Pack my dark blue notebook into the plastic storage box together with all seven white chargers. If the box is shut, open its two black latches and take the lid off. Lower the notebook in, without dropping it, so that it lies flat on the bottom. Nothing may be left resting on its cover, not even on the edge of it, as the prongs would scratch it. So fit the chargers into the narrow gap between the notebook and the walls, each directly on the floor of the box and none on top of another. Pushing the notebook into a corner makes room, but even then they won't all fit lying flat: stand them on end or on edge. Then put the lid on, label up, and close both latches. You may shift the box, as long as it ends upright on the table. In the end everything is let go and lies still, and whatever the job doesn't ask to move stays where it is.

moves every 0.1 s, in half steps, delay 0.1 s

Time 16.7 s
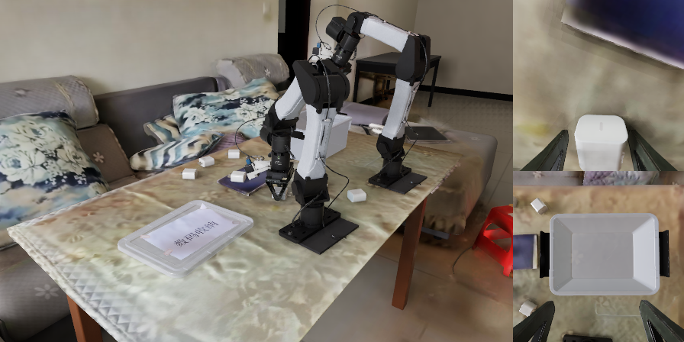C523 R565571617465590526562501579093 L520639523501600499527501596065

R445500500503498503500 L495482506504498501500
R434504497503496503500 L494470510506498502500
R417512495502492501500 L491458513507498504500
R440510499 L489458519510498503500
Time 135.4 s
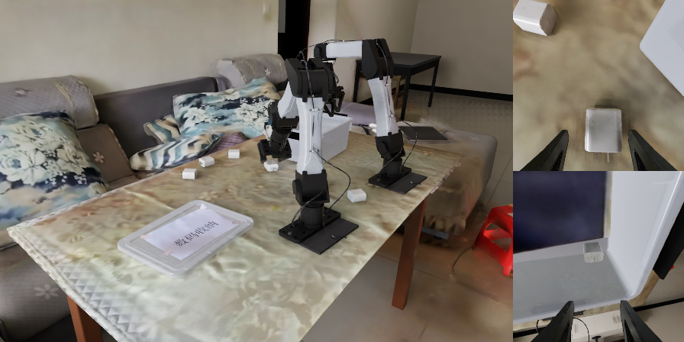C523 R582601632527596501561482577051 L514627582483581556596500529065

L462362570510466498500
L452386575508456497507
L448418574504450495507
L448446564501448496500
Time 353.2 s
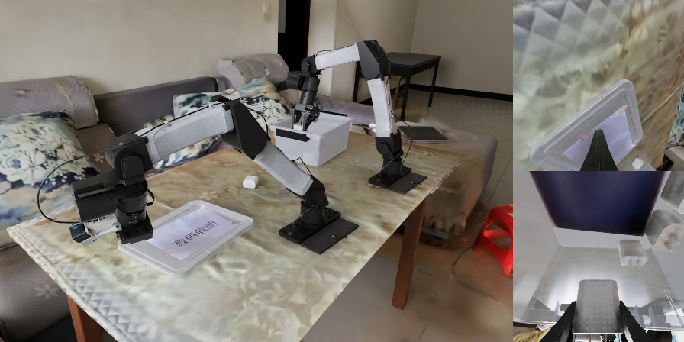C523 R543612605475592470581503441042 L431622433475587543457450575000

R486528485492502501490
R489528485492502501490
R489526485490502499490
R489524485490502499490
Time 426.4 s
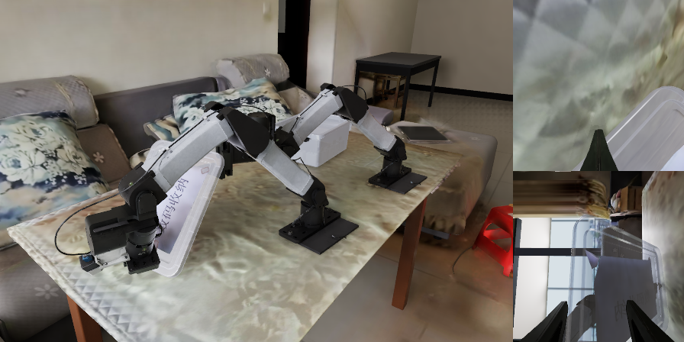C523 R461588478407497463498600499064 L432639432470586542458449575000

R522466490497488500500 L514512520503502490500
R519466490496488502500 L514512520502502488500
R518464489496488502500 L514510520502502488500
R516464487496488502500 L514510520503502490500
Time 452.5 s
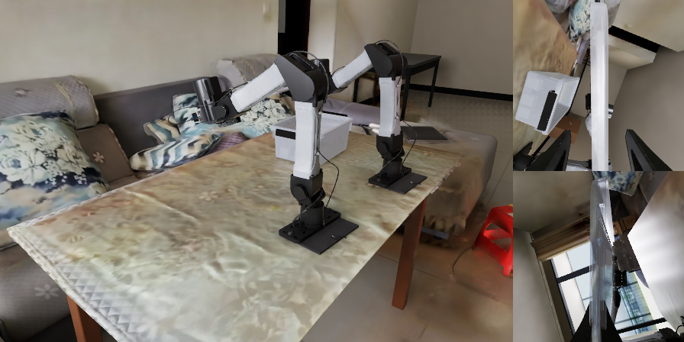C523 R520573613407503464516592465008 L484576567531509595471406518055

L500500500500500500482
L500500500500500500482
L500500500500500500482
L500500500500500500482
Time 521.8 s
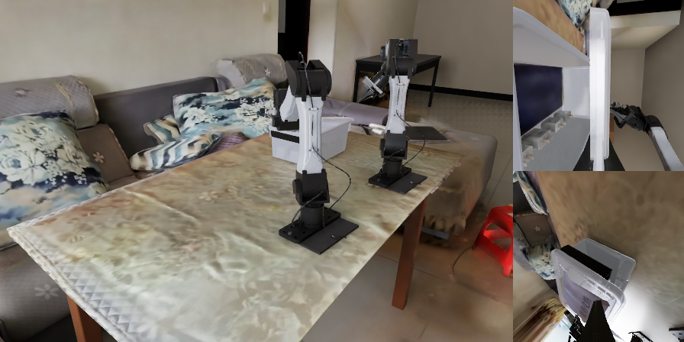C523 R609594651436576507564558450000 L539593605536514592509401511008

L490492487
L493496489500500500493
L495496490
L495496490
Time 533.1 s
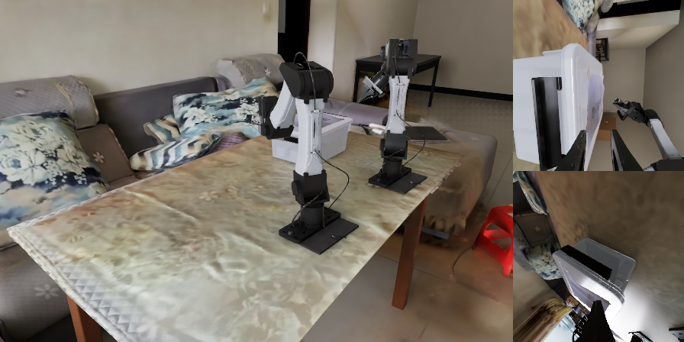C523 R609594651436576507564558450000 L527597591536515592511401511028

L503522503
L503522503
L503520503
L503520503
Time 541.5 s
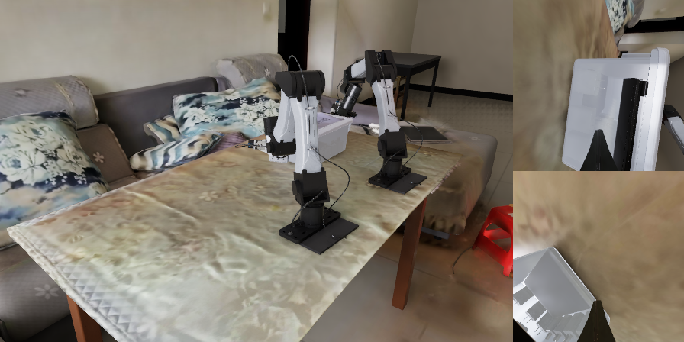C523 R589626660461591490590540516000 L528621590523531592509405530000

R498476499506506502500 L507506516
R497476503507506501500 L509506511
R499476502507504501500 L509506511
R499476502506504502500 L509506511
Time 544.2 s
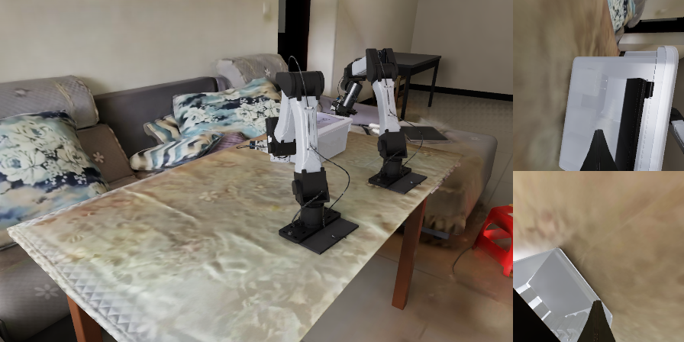C523 R589623661460592493590540515000 L529622592524531592507405530000

hold
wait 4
L502496501
L503492503
L505484504
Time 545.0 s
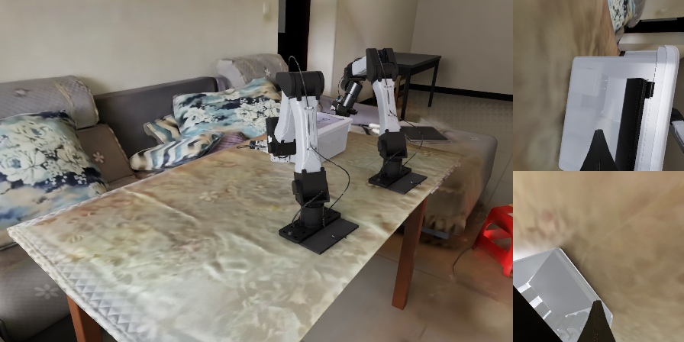C523 R589623661460592493590540515000 L529622592524531592508405530000

L508478506502500501500
L508472506
L506466508
L503466505
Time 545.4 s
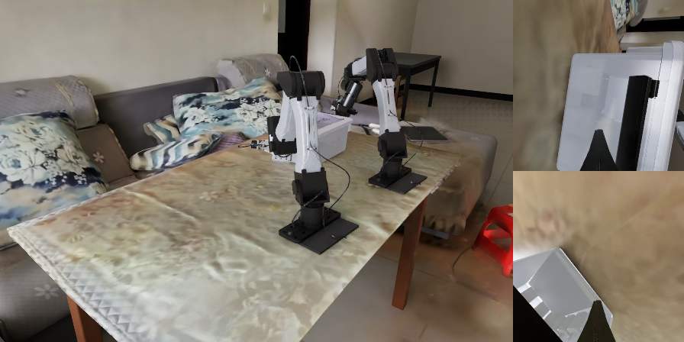C523 R589623661460592493590540515000 L531622593524533591507406532000

L500468503507500501500
L500476500
L500482500503500500500
L500482500
L500482500
L500482500
L500482500
L500482500
L500482500
L500482500
L500482500
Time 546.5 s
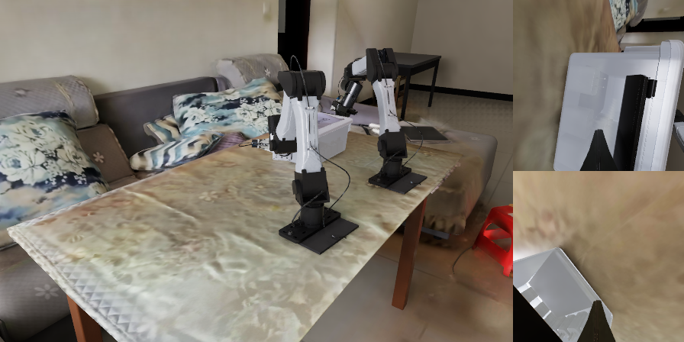C523 R589623661460592493590540515000 L531621594524533591507406532000

L500482500
L500484500
L499484502
L499486502
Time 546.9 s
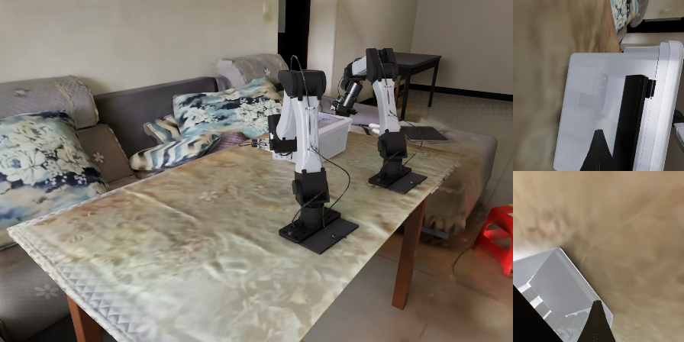C523 R589623661460591493590540515000 L531621593524533591507406533000

L499486502
L499486502
L499486502
L499486502
L499486502
L502488501
L502492501
hold
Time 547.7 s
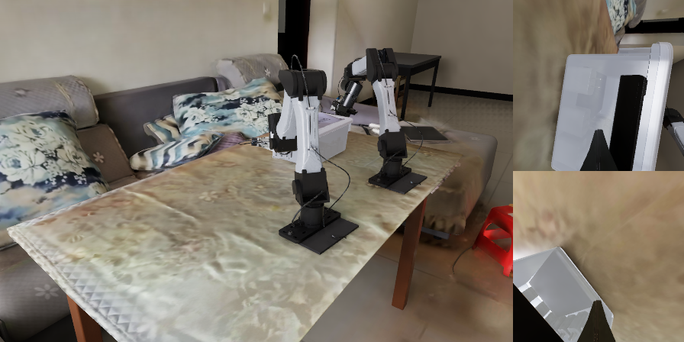C523 R589623661460591493590540515000 L530619594523532592507405531000

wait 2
L500498500
L501496498
L500490497
L498484496
L498484493
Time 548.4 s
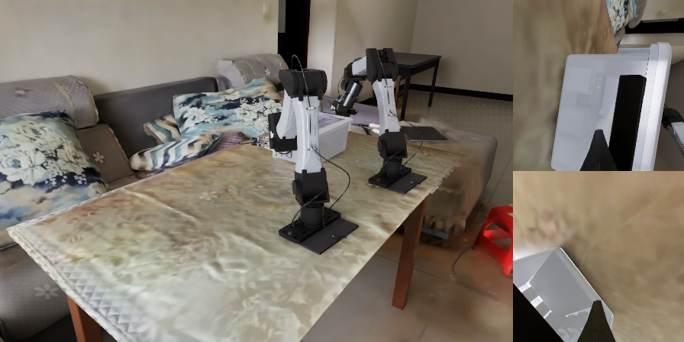C523 R589623661460591493590540515000 L530619593523533592507406532000

L497484492
L496484489
L498482487
L499482486
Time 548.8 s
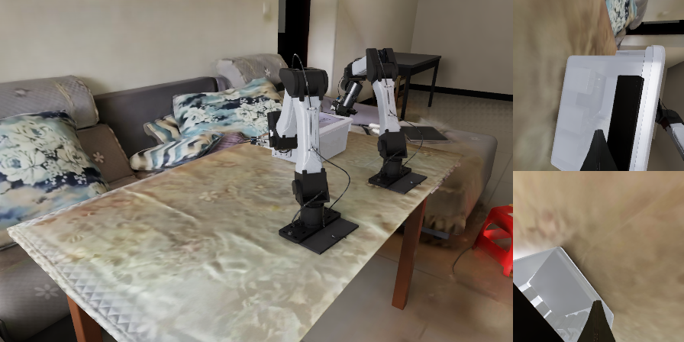C523 R589623661460591493590540515000 L529617593522533592507406532000

L503484484
L505486485500506500500
L507490485498506499500
L508494488497506500500
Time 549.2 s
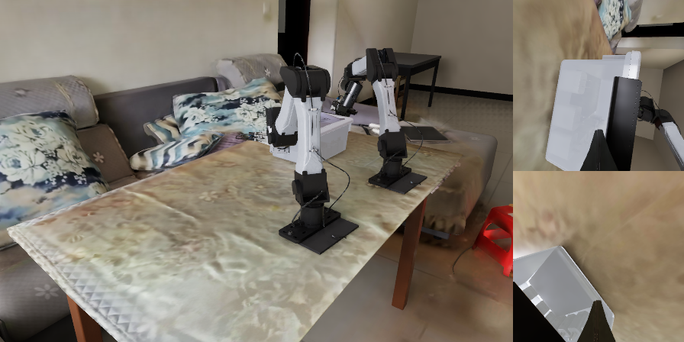C523 R589623661460591493590540515000 L528612592521530593507405529000

L506498492497506500500
L505498494497506500500
L505494497497506500500
L506490500
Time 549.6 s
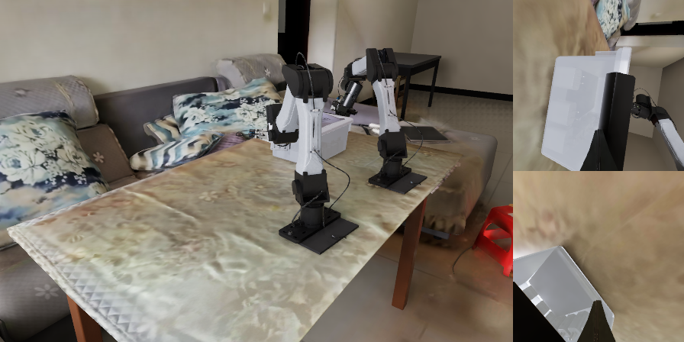C523 R589623661460591493590540515000 L528610591522531592507405530000

L504484501
L503488503
L503494503
L503506500
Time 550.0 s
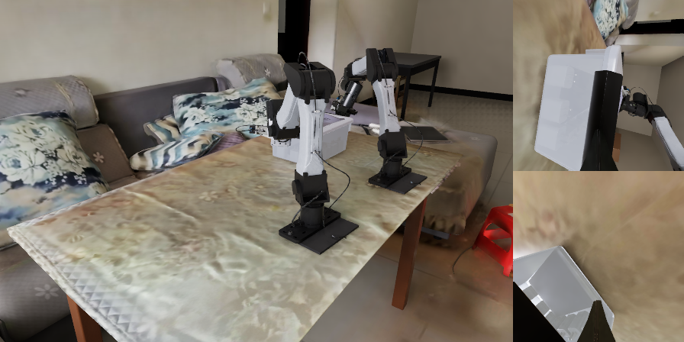C523 R589623661460591493590540515000 L529605592523528593507404528000

L501518496494502500500
L500520497493502502500
L500522497492502501500
L500520497494502500500
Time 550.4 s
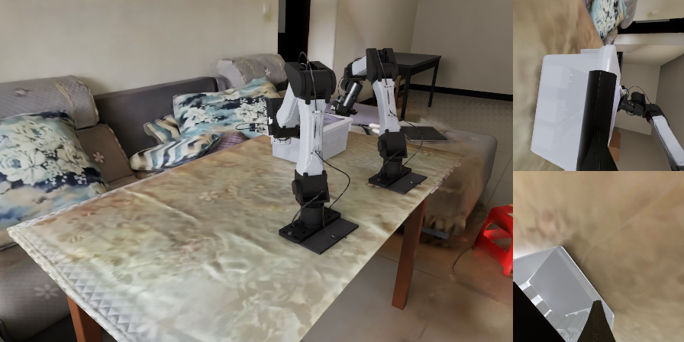C523 R589623661460591493590540515000 L529605591523529593507404528000

L500516497
L500518497
L501518498
L501518498
L500518497
L498518499
L498518499
L500518497
L500518497
L500518497
L500518497
L500518497
R503500508 L496526489494500500500
R506498518 L493532481492500501500
R510496525 L483538467490500499500
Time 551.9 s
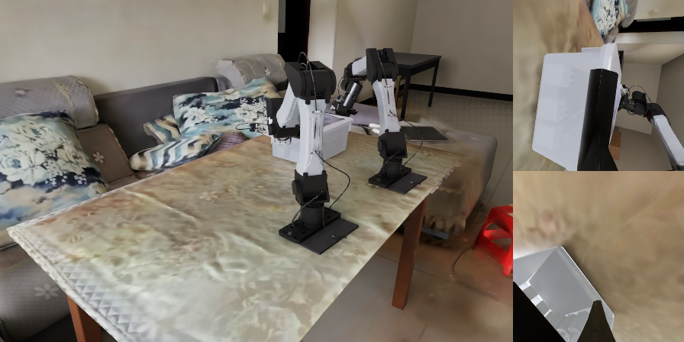C523 R589623661460591493590540515000 L529605591524529593508404528000

R514498536 L475544455491500498500
R508512518 L475528455493500499500
R503522500 L481508460
R498526490 L488472480493502502500
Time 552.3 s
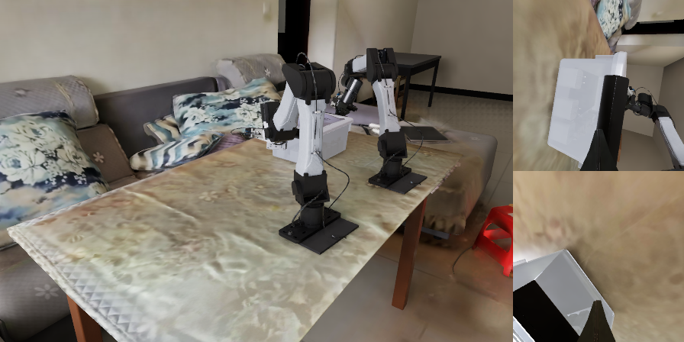C523 R589620663460592495590540516000 L524607586523531592507405530000

R496524486 L492452494489502501500
R495516490 L488426514492502503500
R495508493 L480416533487502510500
R495502496 L476430540472504511500
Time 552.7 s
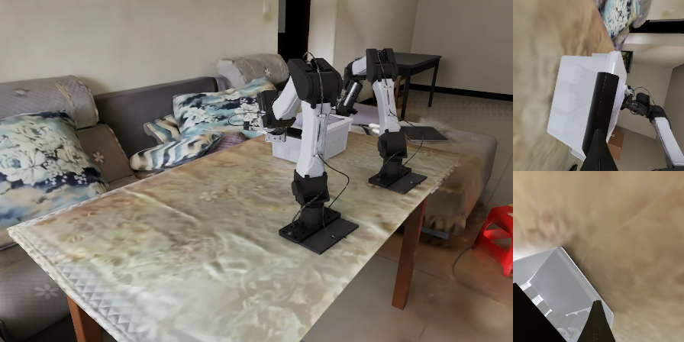C523 R590623661460591492590540514000 L523600586525541588506409541000

R494496500 L476452537466506513500
R496496502 L477474536463506516500
R496494502 L481506523457508516500
R496494502 L485518514456510515500
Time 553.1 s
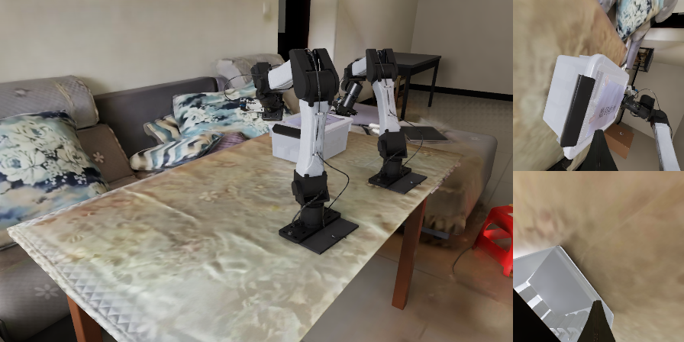C523 R589624661460591492590540514000 L521590590527561575511421560000

R496494502 L492520503457514516500
R496494502 L494522495457516516500
R496494502 L497532485456518515500
R496496502 L500540479457520513500
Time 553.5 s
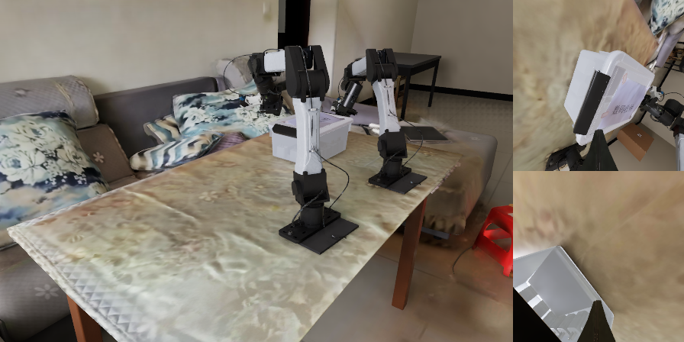C523 R589623661460591492590540515000 L521590587530579554519439577000

L501556474461518512500
L501566474465518510500
L499556483475512508500
L499558489482508506500
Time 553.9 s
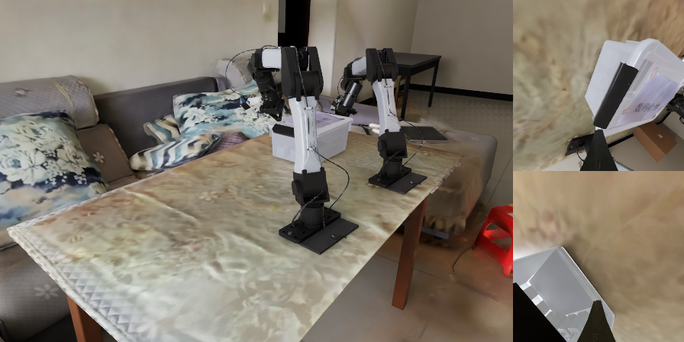C523 R589623661460591493590540515000 L522596583532587537528454584000

L499556489485506505500
L502562486483504501500
L504566483482504500500
L503564484482502500500
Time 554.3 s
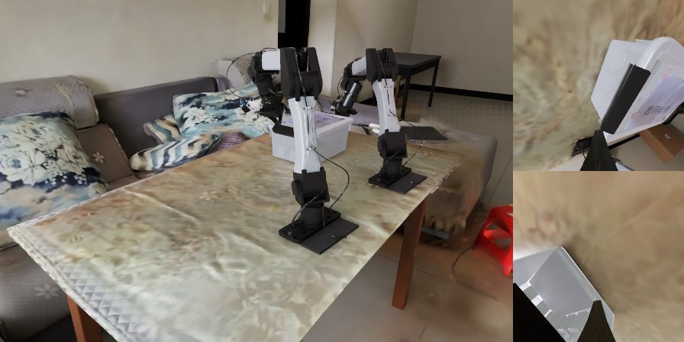C523 R589623661460591493590540515000 L522599582531588536531455584000

L503564487483502501500
L502558488484502500500
L502548488486502501500
L501536493489500501500
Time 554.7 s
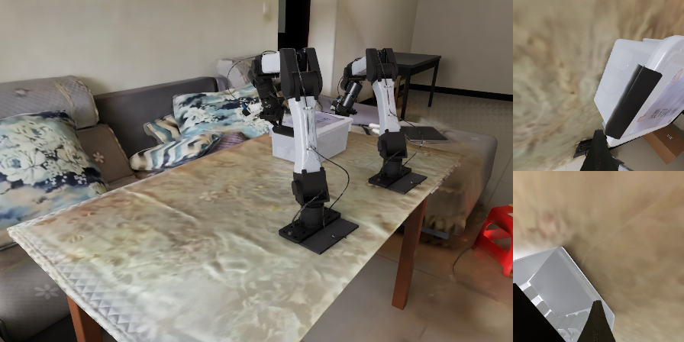C523 R589623661460591493590540515000 L522601582531589535532456584000

L500530494490500502500
L500528494490500502500
L500530494490500502500
L500528494492500501500
L500528494492500501500
L501530493490500499500
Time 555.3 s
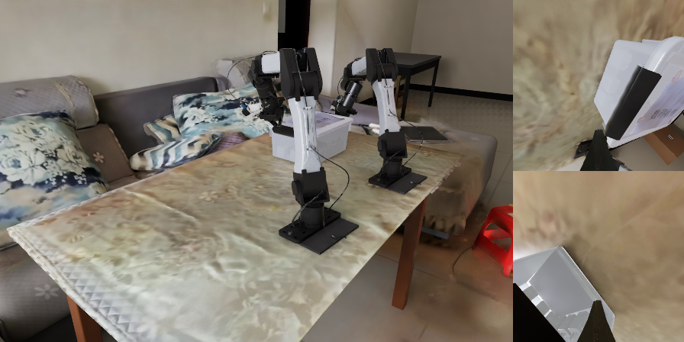C523 R589623661460591493590540515000 L522601582530589535532456584000

L502530491489500501500
L501530493490500499500
L501530493490500499500
L501530493490500499500
L501530493490500499500
L501530493490500499500
L501528493490500499500
L501526493492500501500
L502520494493500502500
L501512496
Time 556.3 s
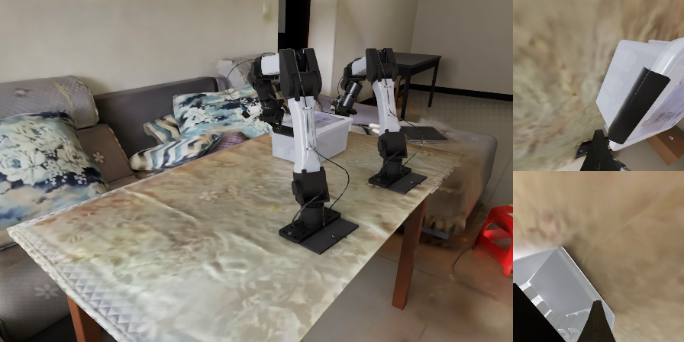C523 R589623661460591493590540515000 L522603582530589533532458585000

L503510497
L500510497
L501510496
L503508497
L503508497
L501508498
L500508497
L500508497
L500508497
L500508497
L501514498
L501520498
L503534500
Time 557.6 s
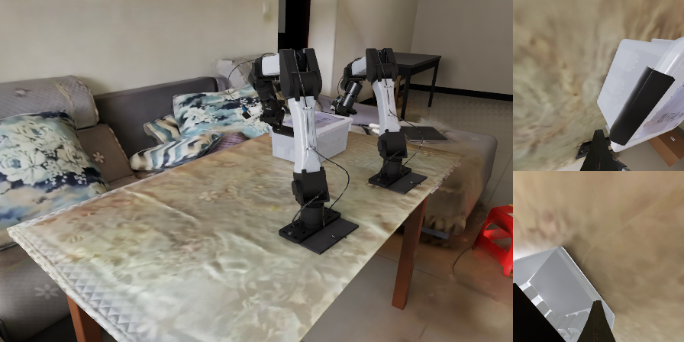C523 R589623661460591493590540515000 L522604582530590532532458585000

L503544500
L503550500
L504552501
L504552501
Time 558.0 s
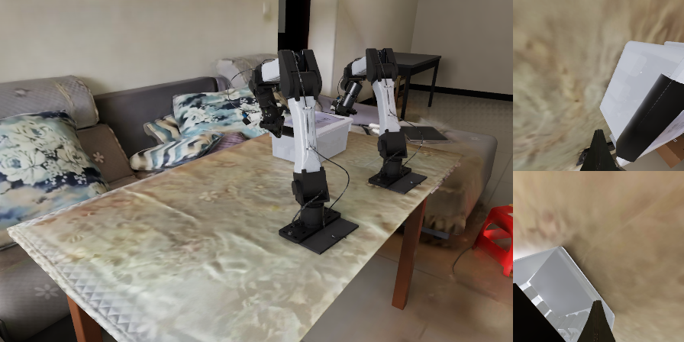C523 R589623661460591493590540515000 L522611582530590533533458585000

L506552500
L506550500
L506546500
L504532498
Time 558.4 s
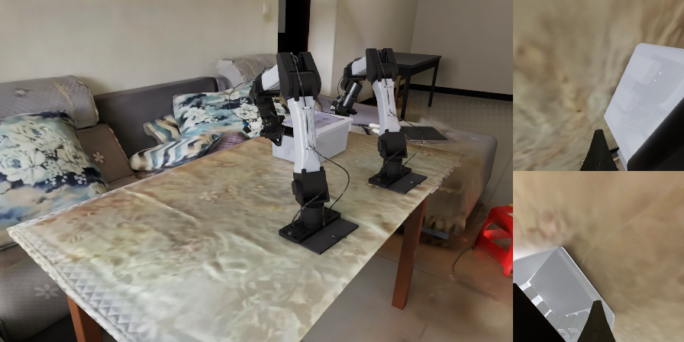C523 R589623661460591493590540515000 L523619583530590532533458584000

L509520505
L511512515
L510508513
L507502516501496498500
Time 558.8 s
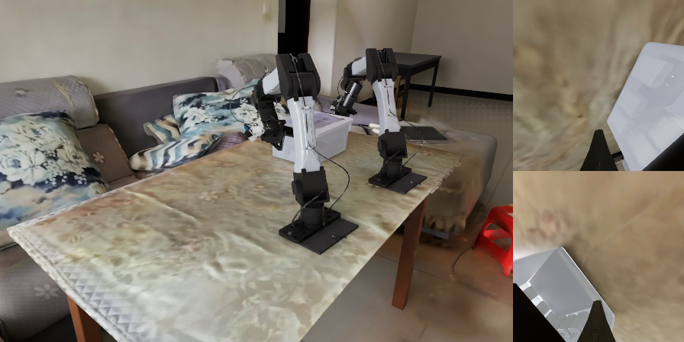C523 R589623661460591493590540515000 L525623583530590530534460585000

L505492522
L506490524
L505490522
L502486523
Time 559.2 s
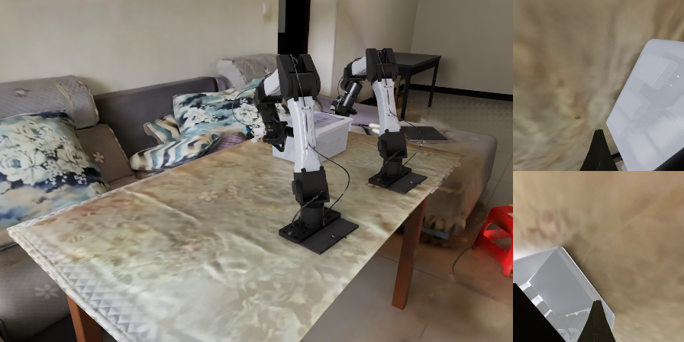C523 R589623661460591493590540515000 L526623584531590530534460585000

L499484523506496500500
L500490516
L501496508501496498500
L500498506
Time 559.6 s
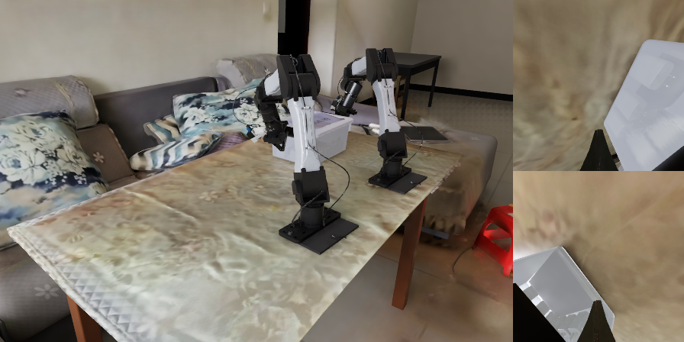C523 R589623661460591493590540515000 L526623586530590531534459585000

L502498504
L502498504
hold
L500498503
hold
L500498503
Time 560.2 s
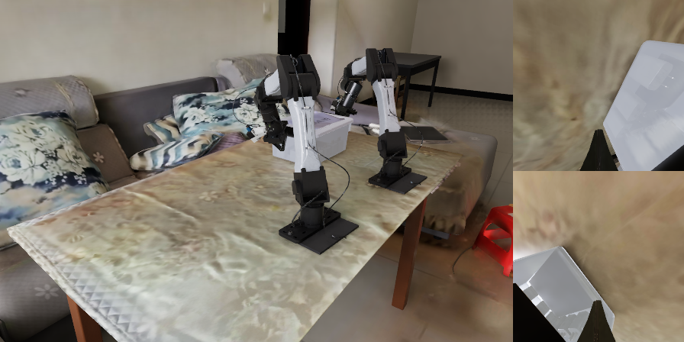C523 R589623661460591493590540515000 L526623586531590531533459585000

L500498503
L500498503
L500498503
L500498503
L500496503
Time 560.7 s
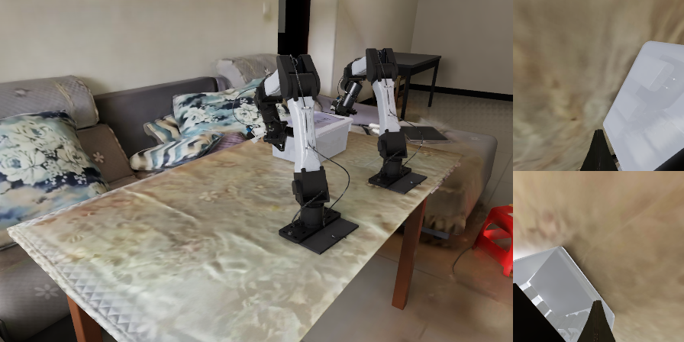C523 R589623661460591493590540515000 L526623585531590531532460586000

L500496503
L500496503
R497500497 L503494508
R495498493 L505494512
R492498488 L509492521
R489496482 L509492523
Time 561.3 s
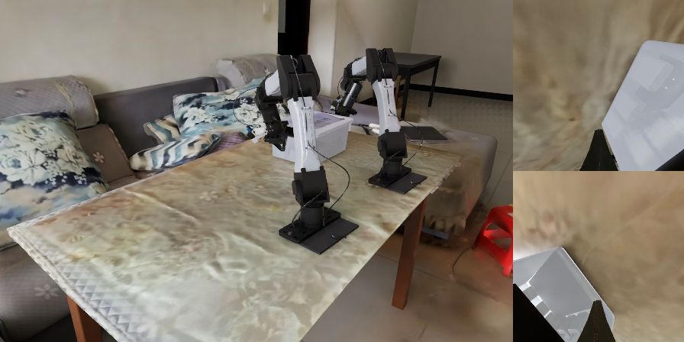C523 R589623661460591494590540515000 L527623587531590531532459586000

R487496481 L507492522
R486500480 L503494515
R486504480 L501494514
R484508476 L503492515
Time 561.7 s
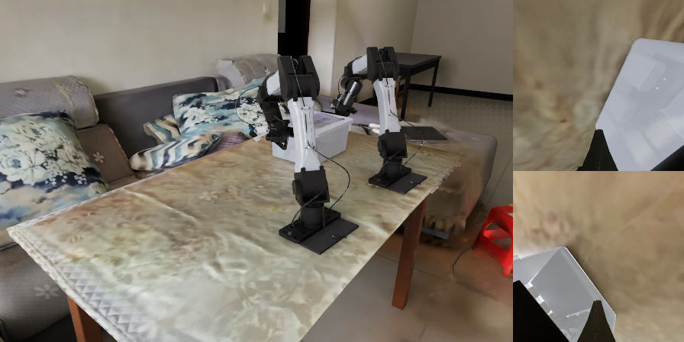C523 R588621660460592496590540515000 L528623590531590531532459586000

R482508474493498499500 L506492518
R482510474493498499500 L505494515
R484510479493498499500 L502494510
R483510477492498501500 L502494510
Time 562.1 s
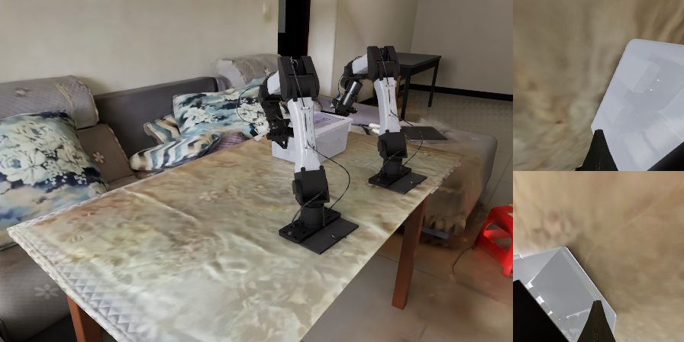C523 R588621660460592498591539515000 L529623591531590531532460586000

R483510477492496501500 L502494510
R483510477492496501500 L503494508
R483510480492496501500 L503494508
R483510480492496501500 L503494508
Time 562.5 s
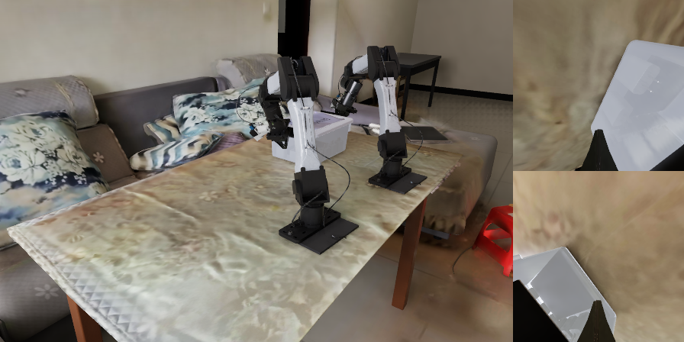C523 R588621660461592498591539515000 L529623591530590531532460586000

R483510480492496501500 L503494508
R483510480493496502500 L503494508
R483510480493496502500 L503492508
R481510479492496501500 L503494505
R483510480492496501500 L502496501
